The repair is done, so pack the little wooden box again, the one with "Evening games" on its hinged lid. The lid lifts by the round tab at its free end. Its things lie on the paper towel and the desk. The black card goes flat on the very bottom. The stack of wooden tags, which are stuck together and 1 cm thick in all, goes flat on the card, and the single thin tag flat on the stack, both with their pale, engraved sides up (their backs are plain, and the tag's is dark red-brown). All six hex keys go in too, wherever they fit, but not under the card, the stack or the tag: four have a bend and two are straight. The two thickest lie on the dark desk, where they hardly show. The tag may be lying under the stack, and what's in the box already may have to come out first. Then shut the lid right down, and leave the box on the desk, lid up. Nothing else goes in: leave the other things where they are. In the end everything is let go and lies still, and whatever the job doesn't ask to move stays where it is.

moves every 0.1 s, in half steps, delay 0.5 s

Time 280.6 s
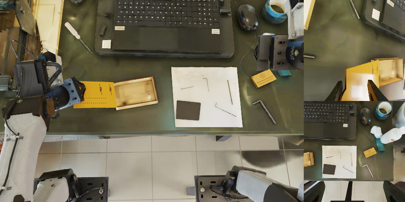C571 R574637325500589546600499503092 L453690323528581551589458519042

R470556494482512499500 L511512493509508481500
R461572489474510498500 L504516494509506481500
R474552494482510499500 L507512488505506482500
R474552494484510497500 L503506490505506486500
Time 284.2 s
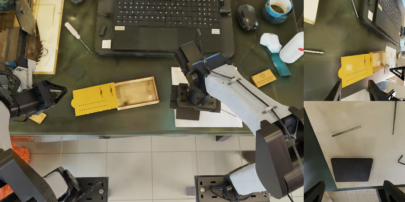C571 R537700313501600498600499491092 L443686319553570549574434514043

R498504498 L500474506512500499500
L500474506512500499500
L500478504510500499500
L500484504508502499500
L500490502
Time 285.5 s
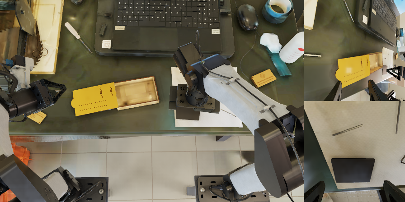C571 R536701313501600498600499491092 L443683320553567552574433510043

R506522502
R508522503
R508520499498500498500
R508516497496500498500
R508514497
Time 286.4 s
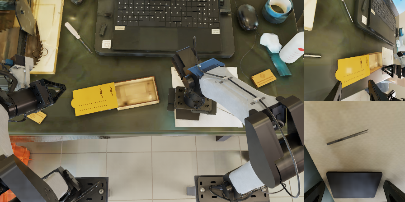C571 R536708314501600498600499491092 L443682320553566552574433509043

R513532489488500495460
R513530489488500495460
R515532485488500493460
R513530485488500493460
R515530485488500493460
R515530485488500493490
R515530485488500493490
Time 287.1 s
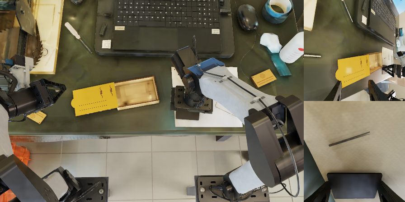C571 R536708314501600498600499491074 L443682320553566552574433509043

R515532485488500493490
R515532485488500493490
R515530485488500493490
R515530485488500493490
R515530485488500493490
R515532485488500493490
R511514491494500496490 L494502498498502506540
R508496495500500500490 L490504497495506512540
R508480501504500500490 L480510495492514525522
R506466502510500503490 L475518492489520537500
R504452506512500505490 L469522490489524545500
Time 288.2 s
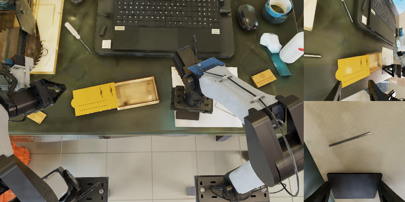C571 R536708314500600498600499491074 L443682320553566552574433509043

R501440508512500505490 L469524488486526549500
R495434512510498503490 L469526486482528549500
R484426521510498503490 L467526485480528547500
R461416535512496505490 L463526485478528547500
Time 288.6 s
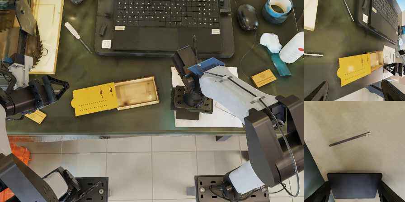C571 R536707314500600499600500491074 L442681320552570549577437509085

R445412536512494505490 L463526485476528546500
R456434531512496505490 L471520488481522535500
R448458528506496502490 L471520488481520535500
R438474525500492498490 L471518486479522535500
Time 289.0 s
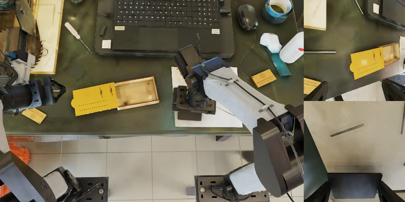C571 R536702313500600499600500491074 L438683318541583539589455502086

R442478526500492498490 L477516488482520531500
R438478529502492498490 L473516488480520531500
R434478529500490498490 L471516486478522532500
R438482527502490500490 L475516488480518529500
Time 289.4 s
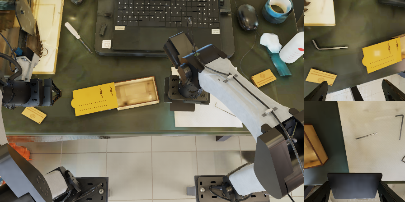C571 R529692317498600502600502495074 L433685317529592527596471495086

R436482527502488500490 L471516488480520529500
R432480529500488498490 L469514486478522530500
R438482527502490500490 L473512488480522527500
R438494525502488500490 L463516485484530523500
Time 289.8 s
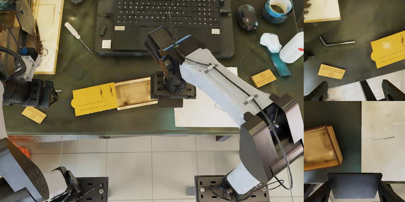C571 R519690319500600500600500501074 L430686316519597517598483488086

R442498524502488500490 L455520485489536519500
R452498522502490502490 L463518485491532513500
R467506516502492500490 L467528483493528510500
R477506514502494500490 L471538488495524508500
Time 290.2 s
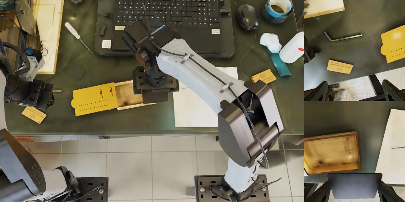C571 R507690323501600498600499509074 L427688314509599506598492480086

R477508514504494502490 L475546484494522506500
R479508512504494502490 L484552473488518503500
R483500515504496502490 L492542473488514503500
R487500511 L494538475490510503500
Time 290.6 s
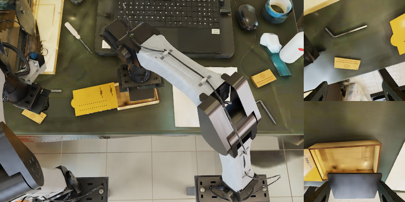C571 R499692325502600498599499514074 L423690313504600501594497467086

R489500513504496502490 L496538478492508503500
R487500513506496502490 L496540476490506501500
R489502513504496502490 L498540476488506501500
R491506509 L498540476490504501500
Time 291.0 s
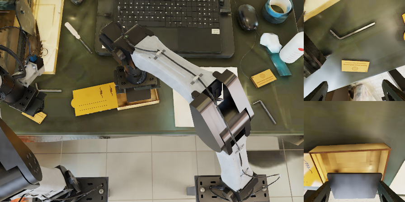C571 R497695326502600497599498515074 L419693313502600503591500458086

R493508510 L498540478490504501500
R493504510 L500534476490504501500
R495500508 L500528476490502501500
R498498506 L502524476490502501500
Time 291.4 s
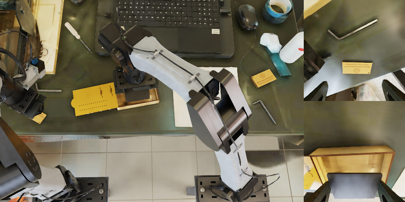C571 R495697326502600497599499516074 L418696313501600503589500455086

R498498506 L502522478492500503500
R498498506 L502522478492500503500
R498498506 L502522478490500501500
R498498506 L502520480492500501500
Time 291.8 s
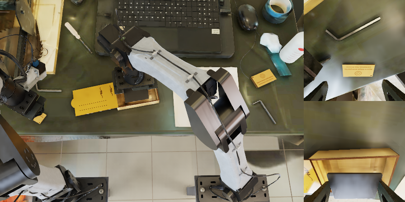C571 R495698327502600497599499516074 L417698313502600502588500453086

R498496506 L502520480492500503500
R498496506 L502520480492500501500
R498496506 L502520480492500501500
R498494506 L502520480492500501500
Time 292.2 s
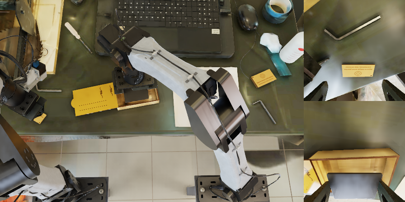C571 R495698327502600497599499516074 L417699313502600502588500453086

R498494506 L502520480492500501500
R496494506 L502520480492500501500
R496494506 L501516482492500501500
R496494506 L499510488494500502500
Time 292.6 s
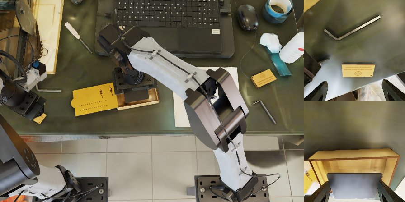C571 R495698327502600497599498516074 L417699313501600502588500453086

R498494506 L498506494
R496494506 L500504496
R496494506 L500504496
R498494506 L500504496
R498494506 L500504496
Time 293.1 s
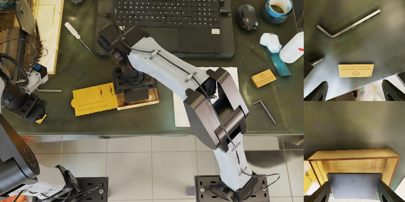C571 R495699327502600497599498517074 L417700311501600500588499453086

R498494506 L502504496
R498494506 L502504496
R498494506
R498494506
R498494506
R498494504
R500496502
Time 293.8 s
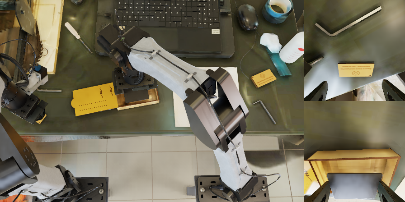C571 R495699327502600497599498517074 L417701310501600499588499453086

hold
hold
R510518501502498500490 L500520498500502500500
R518536501502496500490 L498540496500504500500
R525548494 L501544492
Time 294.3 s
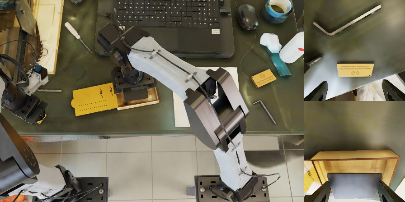C571 R494698327502600498599499517074 L417701310501600498588498453086

R527544486496498494490 L501536490
R519532491 L500522494498502500500
R519526491 L500520496496502498500
R519524491496500496490 L500518496494502496500
R521524492496500494490 L502522494492502495500
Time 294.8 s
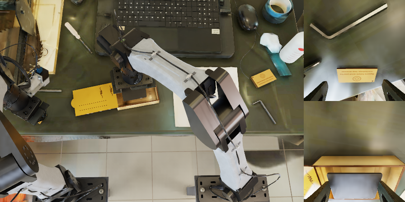C571 R493701328499600500598501519074 L417705310500600499588499452086

R519522491494500494490 L503526492492502495500
R519518491494502494490 L505530490490502493500
R519518491496502496514 L505530490490502493460
R519516493496502496511 L505530490490502493460
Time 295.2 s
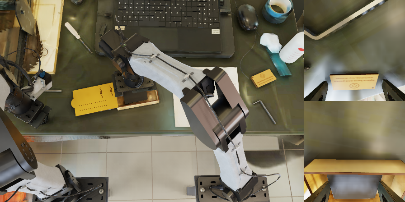C571 R494705328499600500598501520074 L418708309501600498588498452086

R519514491496502496509 L513524485489502489460
R519512491496502496500 L513524485489502489460
R519512491496502496500 L513524485491502491460
R519512491496502496500 L513524485491502491490
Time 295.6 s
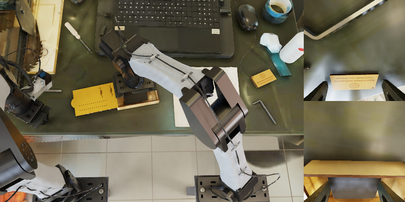C571 R494706328499600500598501521074 L417708309500600498588499452076

R516492495500502498500 L513516489493502491490
R510466503504502502500 L511508491496502494490
R504446506508502507500 L509498493498502496490
R501428510511502511500 L508492497500502496490
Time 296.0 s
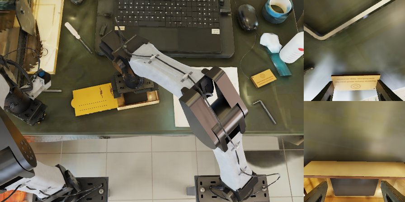C571 R494706328499600500598501521085 L416708310499600498588500452067

R509414513511502511500 L506484500504502498490
R521410514509500509500 L504476504508502501490
R543420517508498507500 L502472504508502501490
R561426521510496507500 L502468504510502501490
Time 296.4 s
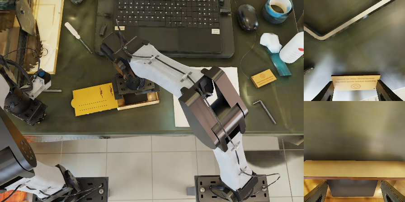C571 R495707327500600499598500521085 L416708310499600498588500452067

R573432520508494507500 L502470506510502501490
R584452508504492502504 L501470508510500503490
R588472505500492500500 L501470508510500501490
R590484501498490500500 L501468508510500501490
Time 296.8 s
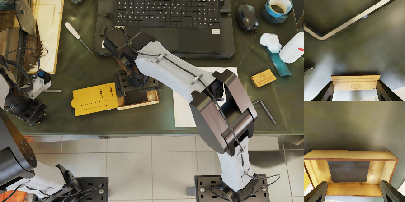C571 R498699327499600500598501521085 L416708310499600498588500452067

R566484499500490500500 L501472508510500501490
R564480499500490502500 L499470508510500501490
R570480497500490502500 L501468508508500501490
R586482500500490502500 L501466508508500501490
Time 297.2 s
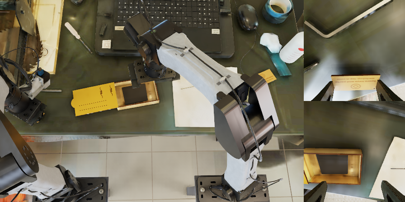C571 R509692331497600503598502521087 L416706310498600500587502451067

R564482499500492502500 L499466512510500501490
R562482497500490502500 L497464516510500503490
R568484497500490502500 L497460518510500503490
R584484498500490502500 L495456520512500503490
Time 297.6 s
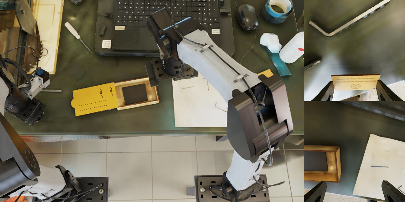C571 R521692332499600502597501524088 L416704310497600501587503451067

R562482497502492502500 L490456523514500503490
R561484495500488502500 L492454523514500503490
R567484495500488502500 L492454521512500503490
R582486498500490500500 L494450522512500503490
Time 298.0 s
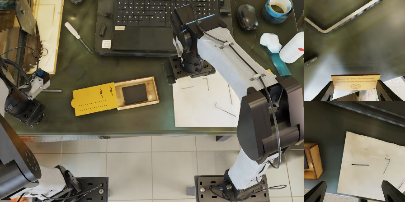C571 R533692334499600501597500526088 L417704308498600499587501451067

R562484497500492502500 L492454521512500503490
R561484495500490500500 L492450521512500503490
R566484497500488500500 L495446520512500503490
R582484502500490500500 L495440520512500503490
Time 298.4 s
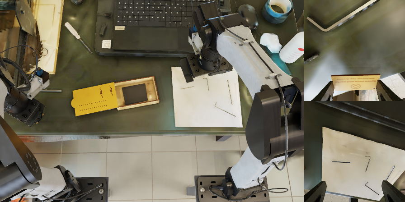C571 R545692335500600500596500529088 L417702308498600499587501451067

R564484501502490500500 L495446520512500503490
R562484507502488500500 L495446520512500503490
R567486511502488500500 L497444518512500503490
R583486514504490500500 L497440518512500503490
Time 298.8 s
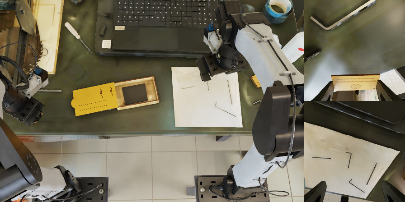C571 R557692336500600499595501531088 L417699308499600498587500451067

R563492511502492500500 L495446520512500503490
R563494511500490500500 L495450518512500503490
R569494513500488500500 L497450516510500503490
R581494514500490500500 L497450514510500503490
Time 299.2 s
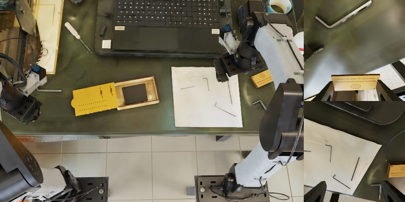C571 R569691336500600498594501533088 L418695308499600497587499451067

R564494509500492500500 L497454516512500503490
R550506508500490500500 L497456516512500503490
R540516507500490502500 L497456514510500503490
R538522507500492502500 L497454514512500503490
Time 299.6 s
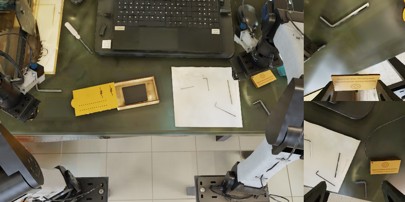C571 R581691337500600499593500536088 L418691308500600497587498451067

R535520511502494500500 L497458514512500503490
R525512512 L497460514512500503490
R517512509 L497460514510500503490
R514514507 L497460514510500503490
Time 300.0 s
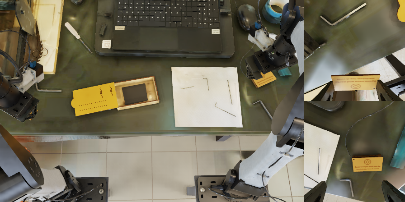C571 R591692338500600498592501538088 L418689307500600496587498451067

R510516505 L497460514510500503490
R508518501 L497462514510500503490
R506522496498498502500 L497464514510500503490
R507526492 L497464514510500501490
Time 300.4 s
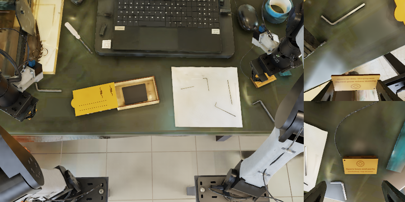C571 R595696339500600497591501541088 L418687307501600495587497451067

R505522490 L499466512510500501490
R503516490 L497468514510500503490
R501512492 L499472514510500503490
R501510492 L497472514510500503490
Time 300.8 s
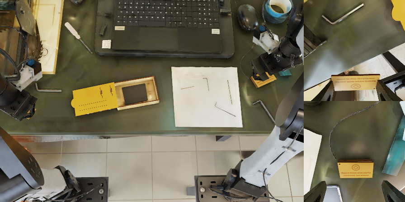C571 R597697341501600500591499542088 L418685307501600495587497451067

R501510492 L497472514510500503490
R501508492 L497472514510500503490
R501508492 L497472514510500503490
R503508492 L497472514510500503490
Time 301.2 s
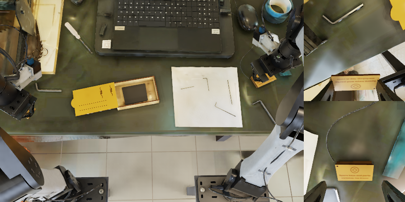C571 R597699340501600499590499543088 L418685307501600494587496451067

R501510492 L497472514510500503490
R501510492 L499476510510500501490
R501508492 L502484506508500501490
R501508492 L502490504
R500508494 L502494502
R500508494 L502494502
R502508494 L502494502
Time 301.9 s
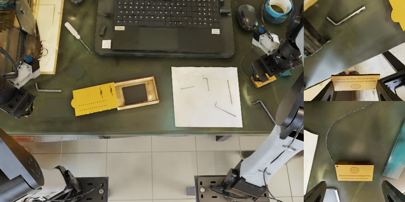C571 R597699340501600499590500543088 L417683308500600496587498451067

R503508492 L502494502
R500508494 L502494502
R500508494 L502494502
R500508494 L502496502
R500508494
R500508494
R500508494
R500506494
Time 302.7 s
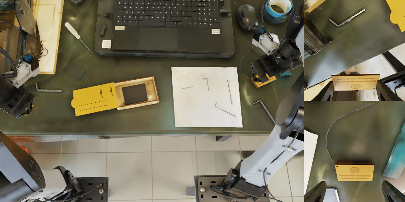C571 R597699340501600499590500543088 L418682308500600498587499451067

R500502496
hold
hold
hold
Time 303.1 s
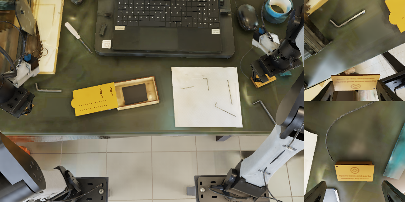C571 R598700340501600499590500543088 L418681309500600499587500451067

R500512498
R502524496500504500500
R502528496
R502528496
R500522498
R500516498
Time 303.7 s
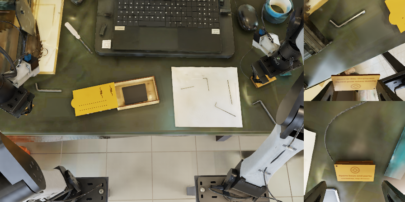C571 R598701339500600498590500543088 L418681309500600499587500451067

R500512500
R500510500
R500506500
hold
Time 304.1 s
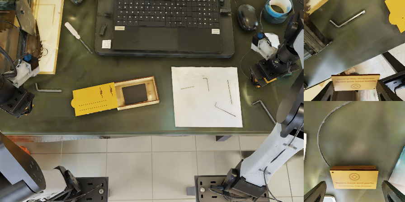C571 R598705339500600498591500542088 L418681309500600499587500451067

R500502500500502500460
R500502502500502500460
R500502502500502500460
R500500502500502500460
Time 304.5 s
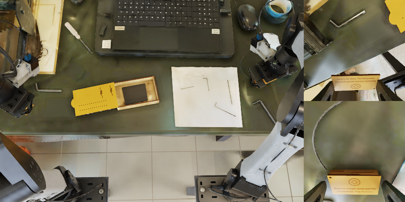C571 R598707339500600498591500542088 L418681309500600499587500451067

R500500502500502500460
R502480506506502498490
R503460510510502497490
R505444512514502495490
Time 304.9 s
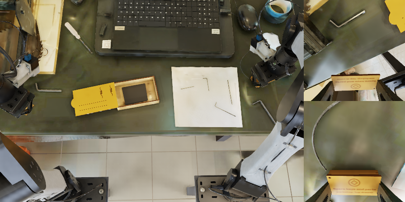C571 R598707339500600498591501542069 L418681309500600499587500451067

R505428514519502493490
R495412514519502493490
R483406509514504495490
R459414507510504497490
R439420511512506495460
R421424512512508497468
